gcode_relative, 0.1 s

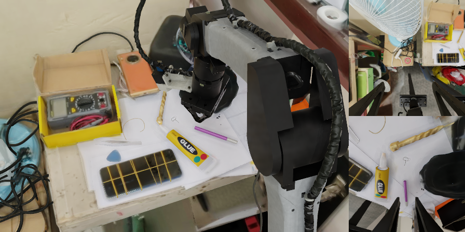R 406 -211 68, 8 -1 -100, 72 -69 7, 31. L 278 250 289, 44 0 -90, 2 -100 1, 93. Camera -40 1 688, 58 -19 -79, -30 -95 1

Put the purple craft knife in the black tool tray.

T1 G91 G1 X-0.2 Y-1.1 Z-2.8 A-0.1 B0.1 C0.1 S30.3
